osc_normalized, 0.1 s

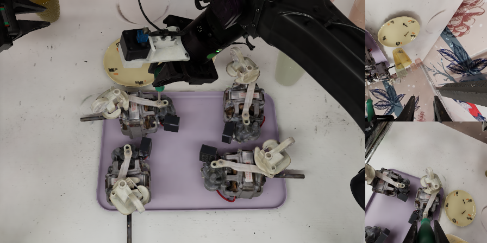R 325 37 231, -5 63 -77, 94 30 18, 19. L 456 250 223, 50 -68 -54, 85 25 47, 22. Camera -2 1 728, 44 -1 -90, -1 -100 0

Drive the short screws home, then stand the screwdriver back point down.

[0.015, 0.001, 0.001, 0.008, -0.002, -0.026, 1.00, 0.000, 0.000, 0.000, 0.000, 0.000, 0.000, 0.52]
